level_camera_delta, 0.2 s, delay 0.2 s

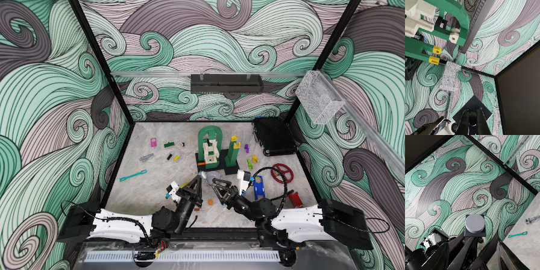R 50 607 268, -79 -35 50, 9 74 67, 55. L -15 603 283, 40 -18 90, -43 -90 1, 10. Camera 887, 0 76 64, 100 0 0

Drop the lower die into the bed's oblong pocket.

R500500500500500500499 L502502499500501501490
